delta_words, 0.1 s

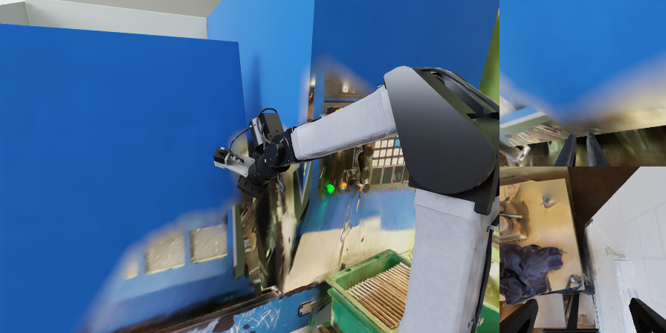R 646 123 -388, 47 88 10, 24 -2 -97, 92. L -12 233 619, -37 56 74, 38 -64 67, 13. Camera 450, 0 28 96, 100 0 0

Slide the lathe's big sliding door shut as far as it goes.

R right 0 L left 10 up 8 near 10 tipaway 1 cw 7 tipleft 12 close 13
